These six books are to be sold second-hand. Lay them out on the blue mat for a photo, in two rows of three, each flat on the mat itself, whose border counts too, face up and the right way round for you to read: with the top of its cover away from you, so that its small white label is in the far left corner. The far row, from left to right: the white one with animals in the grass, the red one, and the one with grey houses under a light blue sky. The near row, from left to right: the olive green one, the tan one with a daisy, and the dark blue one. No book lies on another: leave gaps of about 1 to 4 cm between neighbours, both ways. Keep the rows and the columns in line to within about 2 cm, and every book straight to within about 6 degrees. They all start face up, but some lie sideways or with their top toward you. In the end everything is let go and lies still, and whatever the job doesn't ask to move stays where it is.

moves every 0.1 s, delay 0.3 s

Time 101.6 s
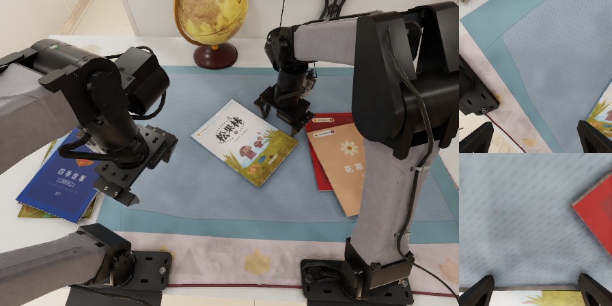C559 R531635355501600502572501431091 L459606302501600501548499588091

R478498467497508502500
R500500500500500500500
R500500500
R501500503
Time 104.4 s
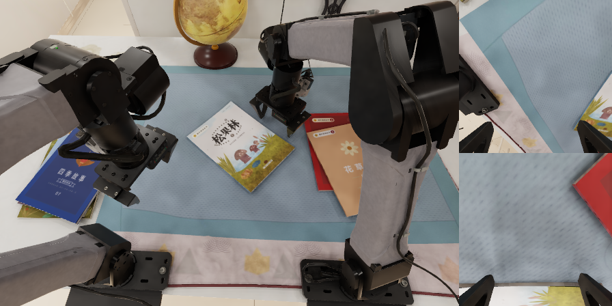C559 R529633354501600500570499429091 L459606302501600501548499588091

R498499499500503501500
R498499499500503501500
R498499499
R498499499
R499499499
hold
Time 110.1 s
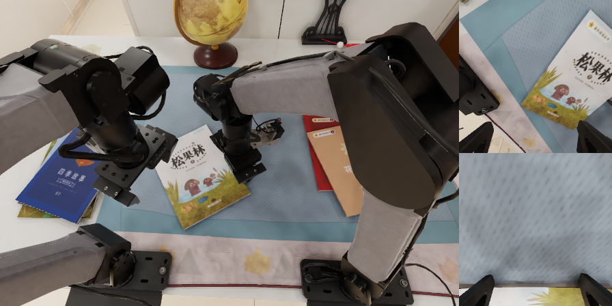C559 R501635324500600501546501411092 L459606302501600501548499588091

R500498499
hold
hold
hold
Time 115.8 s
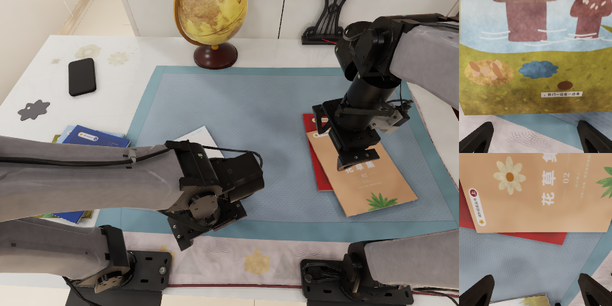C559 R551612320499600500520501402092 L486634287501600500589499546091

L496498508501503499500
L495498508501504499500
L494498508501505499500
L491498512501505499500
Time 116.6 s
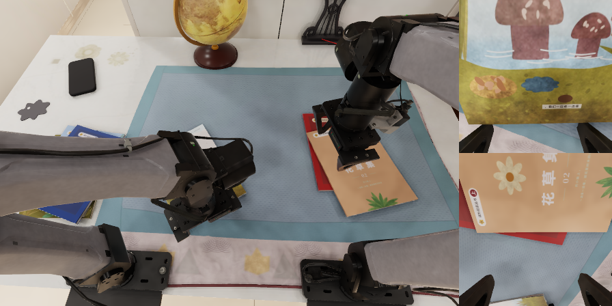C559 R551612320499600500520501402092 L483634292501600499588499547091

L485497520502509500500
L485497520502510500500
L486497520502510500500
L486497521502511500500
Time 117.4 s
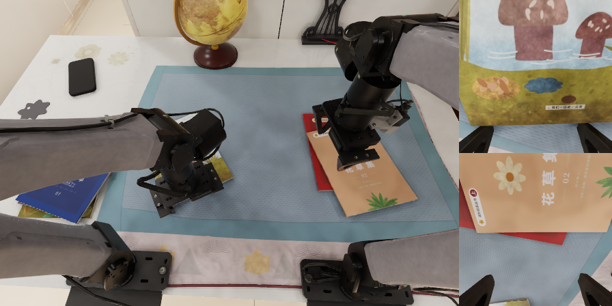C559 R551612320499600500520501402092 L473634303502600498591499542091

L489496529504512501500
L488496530505512501500
L489496532505512501500
L488496533505512501500
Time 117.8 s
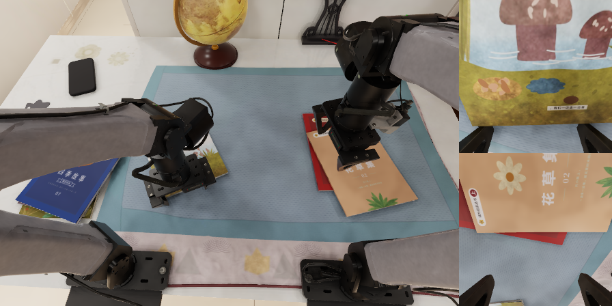C559 R551612320499600500520501402092 L470634307503600496593499537091

L488496535506512501500
L488496536506513501500
L488496537506513501500
L487496538506513502500
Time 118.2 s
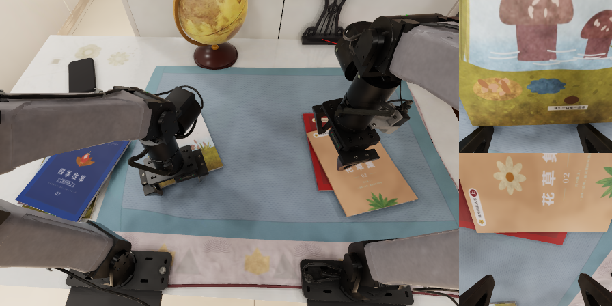C559 R551612320499600500520501402092 L466634313503600495595499532091

L487496539506514502500
L487496539506514502500
L487496540507514501500
L487496540507514501500
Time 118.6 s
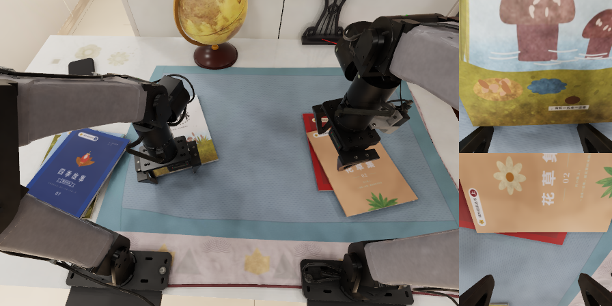C559 R551612320499600500520501402092 L462634320503600494597499525091

L487496540507513501500
L488496541506514502500
L488496541506514502500
L489496541506514502500
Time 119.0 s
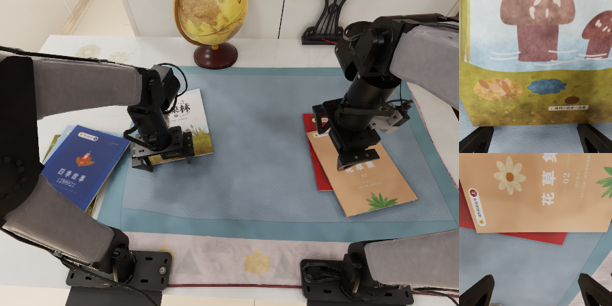C559 R551612320499600500520501402092 L458634328503600494598498517091

L488496540506513501500
L489496538505513501500
L489496535505512501500
L492497530505511502500
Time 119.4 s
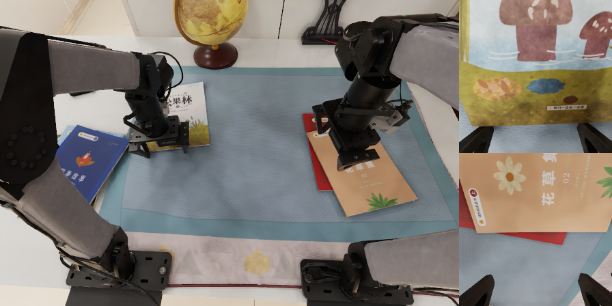C559 R551612320499600500520501402092 L456634337503600495600498509091

L493497525504510502500
L493497523504509502500
L493497522504508501500
L493497521504507501500
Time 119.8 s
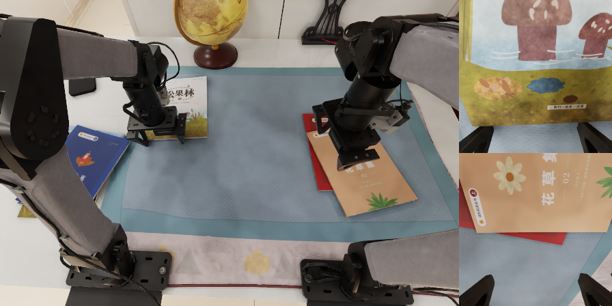C559 R551612320499600500520501402092 L454634343503600497600497502091

L494497519504506501500
L495497520504506501500
L495497520503507501500
L496497519503506501500
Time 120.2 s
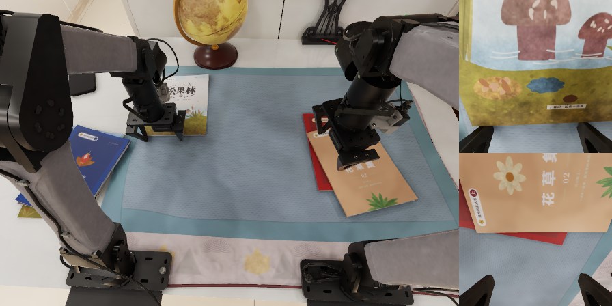C559 R551612320499600500520501402092 L453634346503600497600497498091

L496497515503505501500
L497497512503504501500
L497497511503504501500
L497497511503503501500
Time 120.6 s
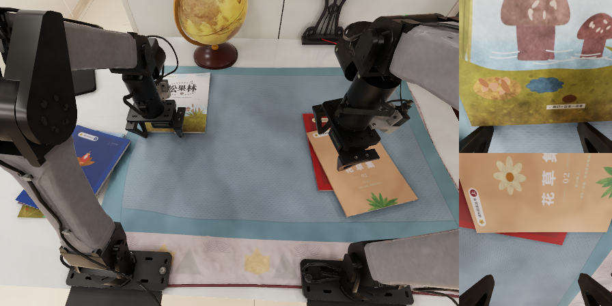C559 R551612320499600500520501402092 L452634349503600497600497495091

L497497511503503501500
L497497510503503501500
L498497508503502501500
L499498505
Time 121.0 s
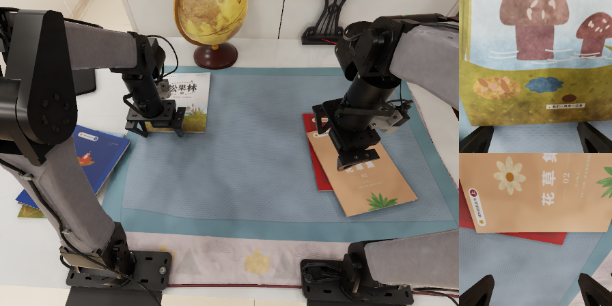C559 R551612320499600500520501402092 L452634349503600498600497494091

L499499503
L500499503
L500499502
hold
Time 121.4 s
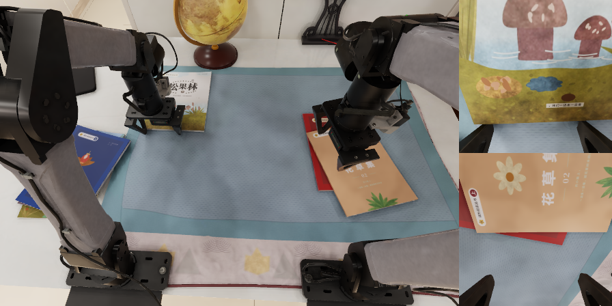C559 R551612320499600500520501402092 L452633351502600499600498492091

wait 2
R499504500 L500495498
R498507499501500500500 L500490496
R495522499505500500500 L498476494
R492533500510501501500 L496462493
R492535504508502501500 L484454486502499500500
R490528512506502500500 L472452477503499500500
R491517519506502500500 L455456465503500500500
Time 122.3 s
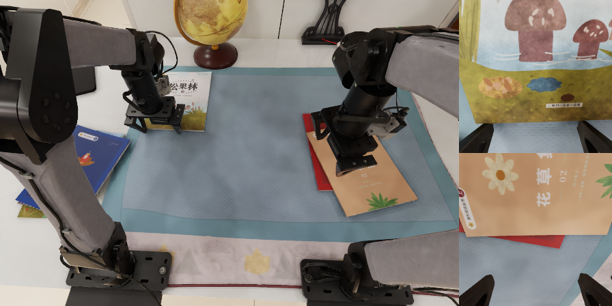C559 R551620316499600497520497402092 L451631352502600501600498492091

R493517514502502500500 L445462457503501500500
R496513508 L439464449502502500500
R497511507 L439464447502503499500
R497508505 L442462449504505499500
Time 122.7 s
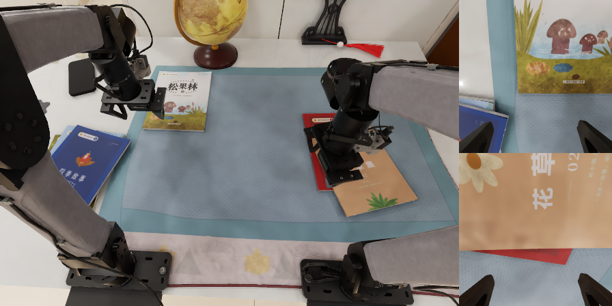C559 R550627317499600499519499402092 L441617351502599511600499495091

R497507504 L448462451504507497500
R497504504 L461465459504509496500
R497503504 L471467469505510495500
R497501504 L489475479505510495500
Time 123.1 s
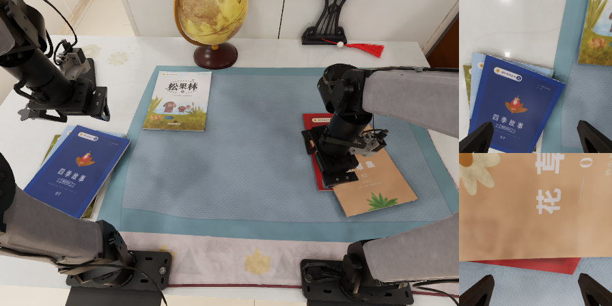C559 R550631318499600499518499402092 L411603337496598519600503502091

R497501503 L501482485504509494500
R497501502 L511490490502507494500
R497501502 L515492494502506494500
R498501501 L515493495502504495500
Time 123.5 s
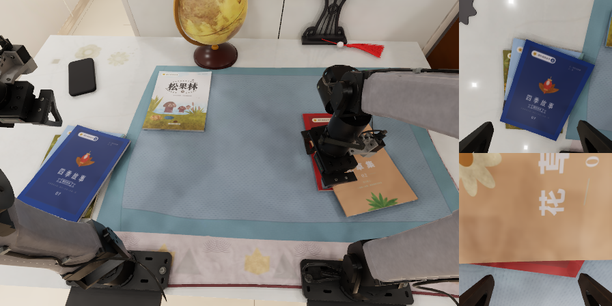C559 R550632319499600499518500402092 L398596330496597523600504499091

L514494496502502495500
L513494496502502495500
L513494496502501495500
L511494496502501496500
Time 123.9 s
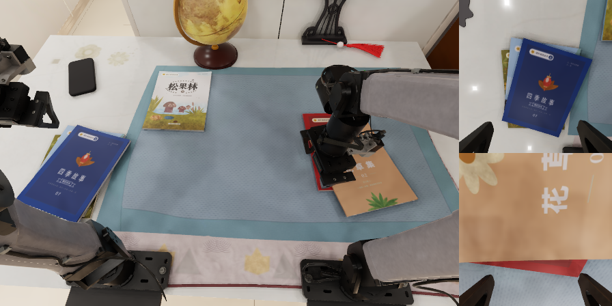C559 R549632319499600500518500402092 L399595330498597523600503495091

L508495497
L504497499
hold
hold
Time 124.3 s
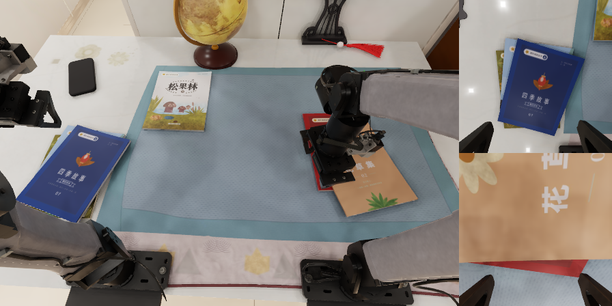C559 R549632319499600500517501402092 L402594329502597525600500494091

hold
hold
hold
hold
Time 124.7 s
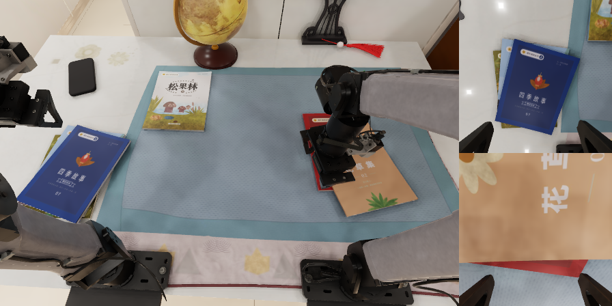C559 R549632319499600500518500402092 L402593329503597525600499494091

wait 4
R498499507
R496499513500499500500
R495499519
R494496526502498500500
R495494522503499501500
R497494515503499501500
R499494509
R499495509
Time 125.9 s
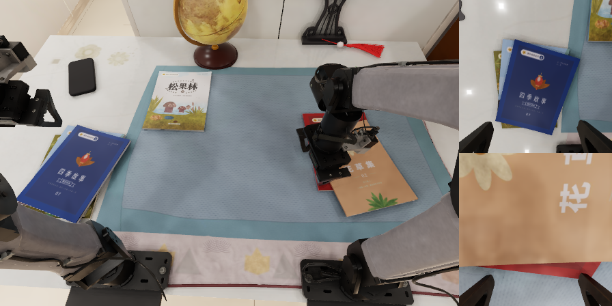C559 R548633322499600498519498402092 L402593329503597525600499494091

R499495508
R499494509
R499495508
R499497505
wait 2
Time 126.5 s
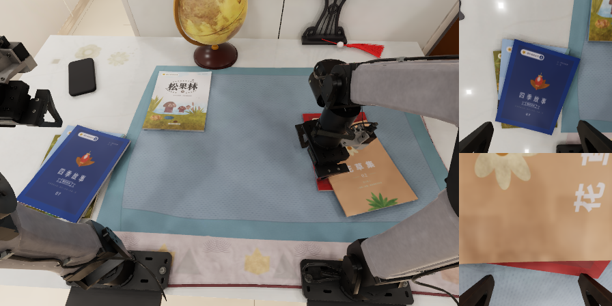C559 R547632325499600501519501402092 L402593329503597525600498494091

hold
R500503499
R500506499
R499505499
R499504499
R499503499
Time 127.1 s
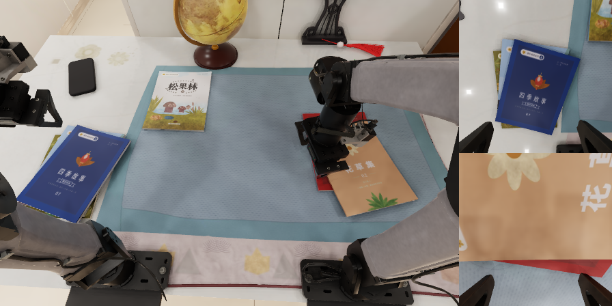C559 R547632326499600501519501402092 L402594329503597525600498494091

R500503498
R500503498
R500503498
R499503497
R499503496
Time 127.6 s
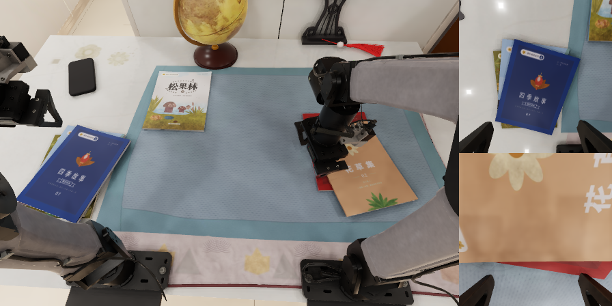C559 R547632326499600501520501402092 L402594329503597525600498494091

R499502497
R500501498
hold
hold
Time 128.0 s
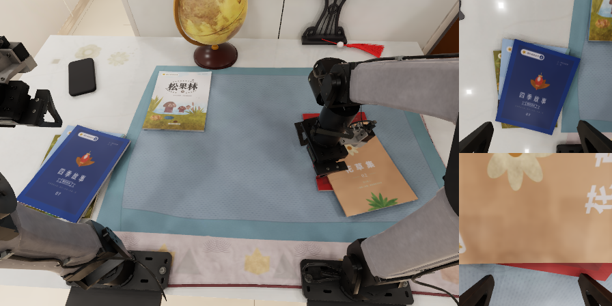C559 R547633326499600501520501402092 L402594329503597525600499494091

R502500500
R504500501
R506500501
R509500502
R510500502500501499500
R510500503
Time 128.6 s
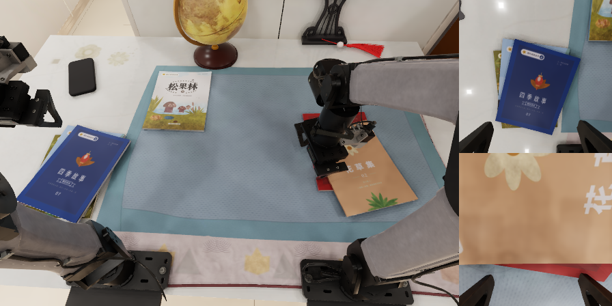C559 R547633326499600501520501402092 L402594329503597525600499494091

R509500503500502499500
R511500504
R513499506500503499500
R515499508
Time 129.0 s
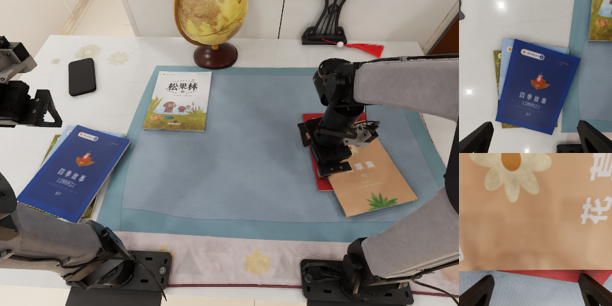C559 R550634326499600500520500402092 L402594329503597525600499494091

R520498510501503499500
R525498512501504498500
R529498513501504497500
R530498514501504496500
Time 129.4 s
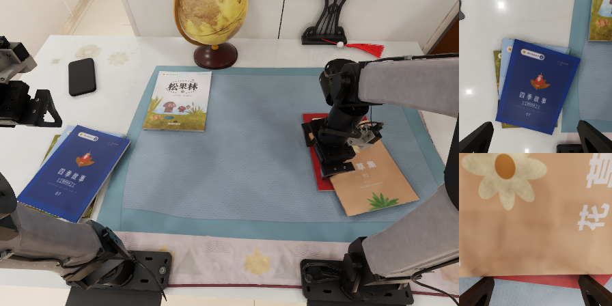C559 R552634326496600499517500401092 L402594329503597525600499494091

R531498513501503496500
R532498513501503495500
R533498512501503495500
R532497512501503494500
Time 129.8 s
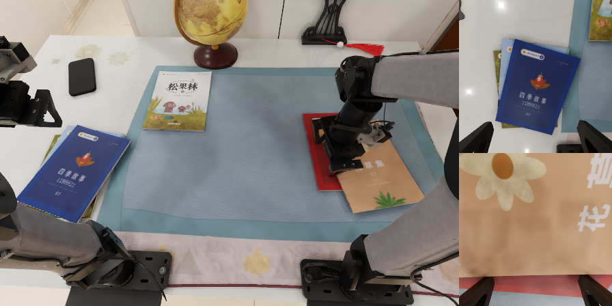C559 R558634328494600499512500401092 L402594329503597525600499494091

R533497512501503494500
R534497511501503494500
R535497511501503494500
R535498510501503494500
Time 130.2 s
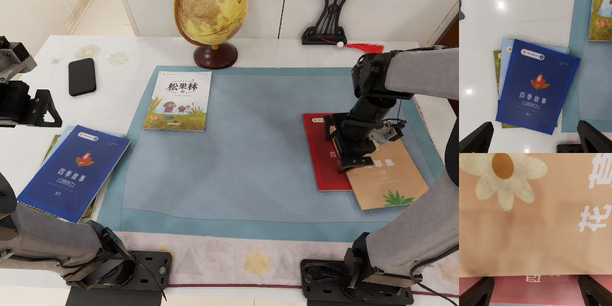C559 R564634330494600499508500400092 L402594329503597525600499494091

R535498510501503494500
R535498510501503494500
R535498510500503494500
R536498510500503494500
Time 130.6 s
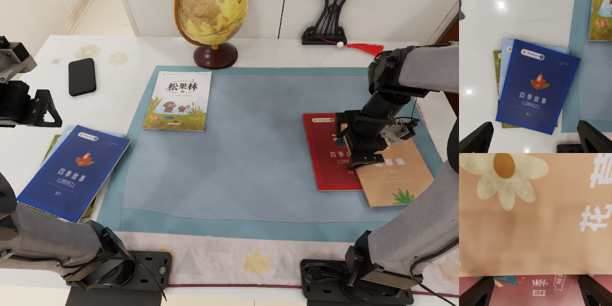C559 R571634332494600500503500400092 L402594329503597525600499494091

R535498508500503494500
R533498507500503494500
R529498505500502494500
R526498505500502494500
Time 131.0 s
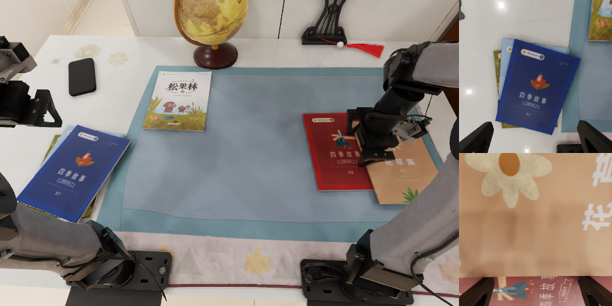C559 R578634334494600500499500400092 L402594329503597525600499494091

R524498504500502494500
R524498505500502495500
R524498505500502495500
R522498504500502495500
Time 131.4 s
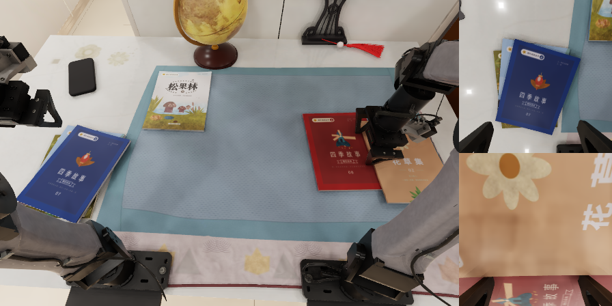C559 R583634335494600500497500400092 L402594329503597525600499494091

R521498503500501495500
R521498503499501495500
R520498503499501495500
R517498503500500495500
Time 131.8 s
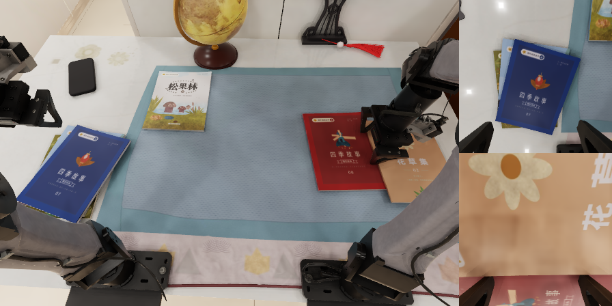C559 R585634335495600501495500400092 L402594329503597525600499494091

R514498502500500495500
R514498502500500495500
R514498502500500495500
R514498502500500495500
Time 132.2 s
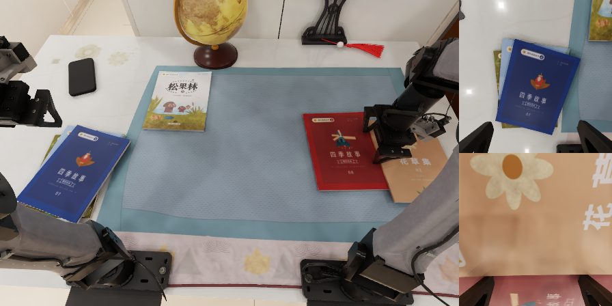C559 R587634335495600501495500400092 L402594329503597525600499494091

R513498502500501495500
R509498503500501496500
R505498503
R501498502
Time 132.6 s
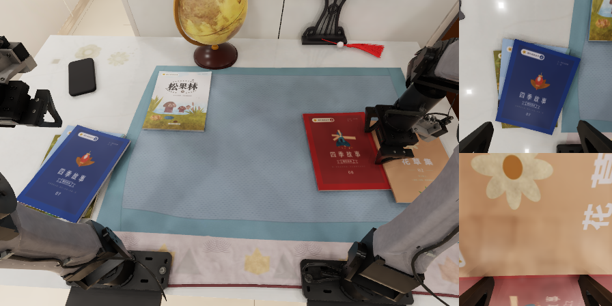C559 R589634335497600500495500400092 L402594329503597525600499494091

R498499501
R497499501
R497499501
R497499500
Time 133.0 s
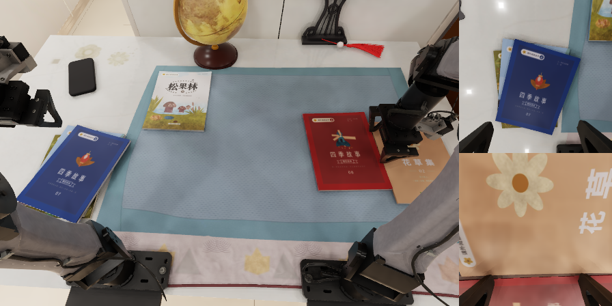C559 R591634335500600500495500400092 L402594329503597525600499494091

R497500500
R497500500
R497500500
R497500500
R497500500
R495495500
R494490500
R494477500500498501500
R494465500499496501500
R497459503499486501500
R501458505499477501500
R506469509500462499500
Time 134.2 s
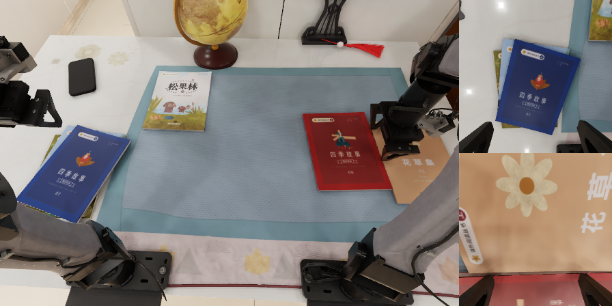C559 R592631337501600501495501400092 L402594329503597525600499494091

R510482512499452498500
R514496514498443497500
R517504518497438495500
R520505519497436494500
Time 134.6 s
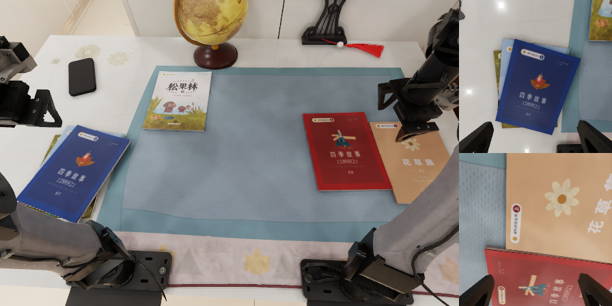C559 R596619344503600507522506403092 L402594329503597525600499494091

R523502521497435494500
R524501522497436494500
R523504521495437494500
R517511513493447497500
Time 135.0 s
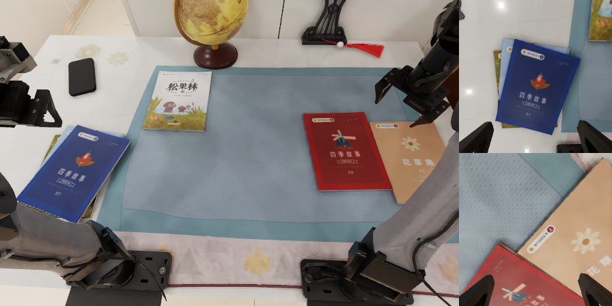C559 R601620352504600509567503426092 L402594329503597525600499494091

R512516508491455499500
R506521500490469501500
R503523495490480503500
R501523492491488504500
